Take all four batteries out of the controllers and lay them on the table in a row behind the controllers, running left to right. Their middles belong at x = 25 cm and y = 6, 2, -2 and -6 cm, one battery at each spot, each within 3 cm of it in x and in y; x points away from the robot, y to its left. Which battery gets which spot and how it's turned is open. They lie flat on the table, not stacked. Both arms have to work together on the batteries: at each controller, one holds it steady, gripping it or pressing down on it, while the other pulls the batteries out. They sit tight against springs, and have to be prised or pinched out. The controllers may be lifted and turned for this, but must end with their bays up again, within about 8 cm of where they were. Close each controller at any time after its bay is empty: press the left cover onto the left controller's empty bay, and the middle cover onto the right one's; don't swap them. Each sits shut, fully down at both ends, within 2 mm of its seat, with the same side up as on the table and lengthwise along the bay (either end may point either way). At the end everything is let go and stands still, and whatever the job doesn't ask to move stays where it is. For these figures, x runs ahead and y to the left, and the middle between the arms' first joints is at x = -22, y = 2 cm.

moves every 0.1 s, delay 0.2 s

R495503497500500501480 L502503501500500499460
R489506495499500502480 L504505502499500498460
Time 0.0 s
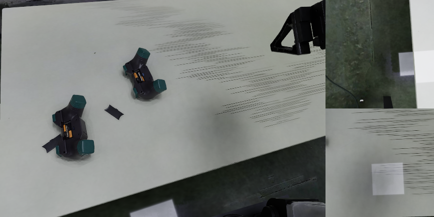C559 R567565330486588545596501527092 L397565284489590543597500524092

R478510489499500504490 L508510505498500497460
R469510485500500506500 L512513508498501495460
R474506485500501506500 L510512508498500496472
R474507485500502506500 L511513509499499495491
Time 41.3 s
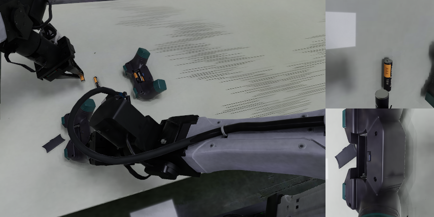C559 R477627299441577524581553525037 L460628350549585522577447535008

L493535499495499504493
L494536498495499504493
L494535498496499504493
L493533497496499504493
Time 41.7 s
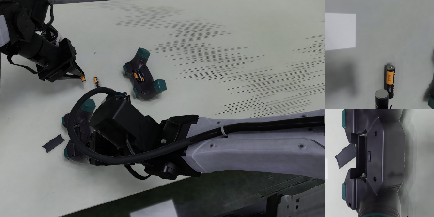C559 R477627299441577524581553525037 L460630351549585522577447535008

L493532496495499504493
L493529497495499504493
L494528497495499504493
L493528498495499504493
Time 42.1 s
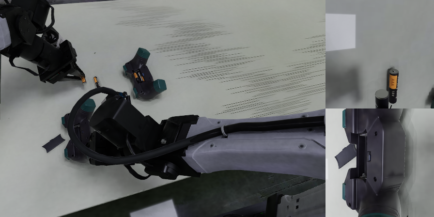C559 R477627299441577524581553525037 L460631351549585522577447535008

L493528498496499504493
L494522498497499503493
L496511499
L498504499
L500502500
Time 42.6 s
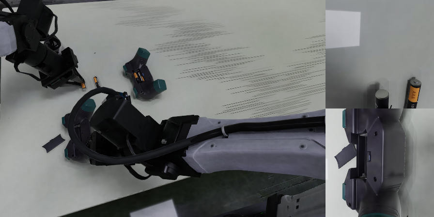C559 R477627299441577524581553525037 L459638351546587520578450537008

L500502499
hold
hold
hold
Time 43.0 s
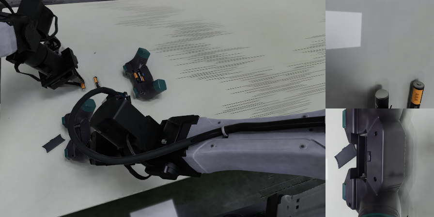C559 R477627299441577524581553525037 L459638351545587520579450537008

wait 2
L500500500500500500514
L500500500500500500513
L500500500500500500510
hold
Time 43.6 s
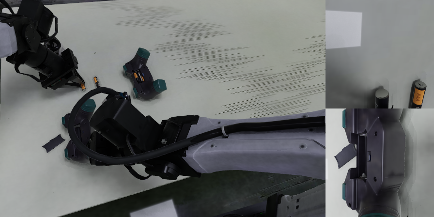C559 R477627299441577524581553525037 L459638350545587520579451537015

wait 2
L500495500
L499490499
L498478498
L497466496500501501500
L498449494503504502513
